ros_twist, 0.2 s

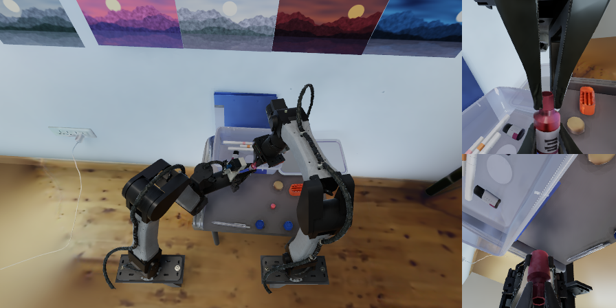R 306 -114 171, 0 36 -93, -86 -47 -18, 12. L 305 -97 134, 41 -91 -3, -91 -40 -15, 21. Camera -116 -32 913, 52 1 -85, 1 -100 0

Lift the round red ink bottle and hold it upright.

right_twist: {linear: {x: 0.000, y: 0.000, z: 0.002}, angular: {x: 0.00, y: 0.00, z: 0.00}}
right_gripper: {position: 0.032}
left_twist: {linear: {x: -0.005, y: 0.001, z: -0.005}, angular: {x: 0.01, y: 0.04, z: 0.00}}
left_gripper: {position: 0.012}
